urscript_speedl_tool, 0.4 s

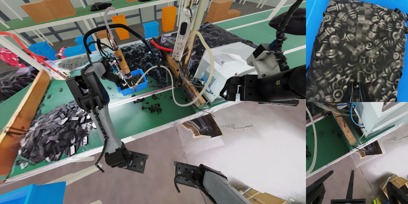R 261 248 167, 10 89 45, 98 -2 -18, 93. L -260 497 495, 45 84 31, 60 -3 -80, 12. Camera 550, -7 85 53, 100 8 0

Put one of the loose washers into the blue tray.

speedl(in_tool([0.000, 0.000, 0.000, 0.00, 0.00, 0.00]), a=5) # right
rq_move(0) # right
speedl(in_tool([-0.001, -0.001, 0.002, 0.00, 0.00, -0.01]), a=5) # left
rq_move(255) # left
